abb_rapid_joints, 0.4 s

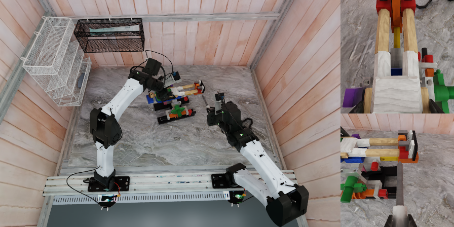R joints 20 50 40 -20 1 9, 294 -197 211, 81 29 -50, 26 -96 -12, 16. L joints -29 118 114 -53 27 37, 411 -16 196, 19 -63 -75, -96 -27 -2, 66. Camera -148 -5 966, 49 0 -87, -2 -100 -1
T_ROB_R: MoveAbsJ [20.4,49.5,40.0,-19.9,1.1,8.8], vmax, fine, tool0;
T_ROB_R: g_MoveTo 15.7;
T_ROB_L: MoveAbsJ [-29.2,117.9,114.2,-53.2,27.3,37.3], vmax, fine, tool0;
T_ROB_L: g_MoveTo 65.9;

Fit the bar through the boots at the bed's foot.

T_ROB_R: MoveAbsJ [19.1,53.4,39.7,-15.4,-0.3,8.2], vmax, fine, tool0;
T_ROB_R: g_MoveTo 0.0;
T_ROB_L: MoveAbsJ [-29.2,117.8,114.2,-53.1,27.3,37.3], vmax, fine, tool0;
T_ROB_L: g_MoveTo 24.4;
